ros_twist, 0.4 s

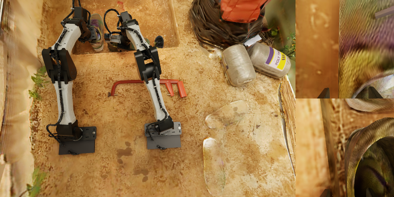R 511 -1 16, 10 45 -89, 99 -7 7, 43. L 592 186 11, 39 6 -92, 15 -99 0, 46. Camera -36 -118 853, 25 -4 -97, -6 -100 3

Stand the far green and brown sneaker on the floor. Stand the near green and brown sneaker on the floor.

right_twist: {linear: {x: 0.000, y: 0.000, z: 0.000}, angular: {x: 0.00, y: 0.00, z: 0.00}}
right_gripper: {position: 0.042}
left_twist: {linear: {x: 0.000, y: -0.001, z: -0.001}, angular: {x: 0.00, y: 0.00, z: 0.00}}
left_gripper: {position: 0.046}
